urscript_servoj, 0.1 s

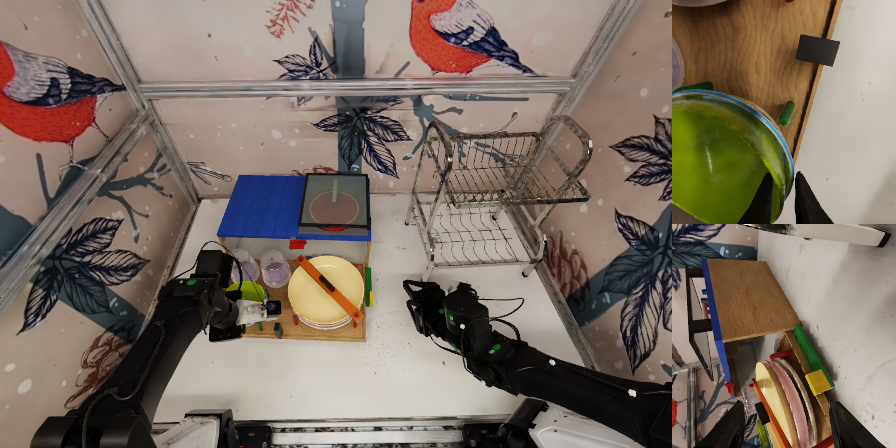R joints 37 67 19 22 8 93, 290 -116 124, 79 42 -44, -39 -22 -90, 57. L joints -1 71 48 -55 3 83, 233 294 102, 20 -5 -98, -97 -12 -19, 16. Camera -48 61 797, 64 0 -77, -1 -100 -1
servoj([0.6442, 1.1747, 0.3369, 0.3906, 0.1405, 1.6179]) # right
rq_move(94) # right
servoj([-0.0141, 1.2350, 0.8378, -0.9613, 0.0575, 1.4416]) # left
rq_move(211) # left

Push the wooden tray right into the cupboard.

rq_move(91) # right
servoj([-0.0157, 1.2196, 0.8648, -1.0045, 0.0556, 1.4389]) # left
rq_move(209) # left
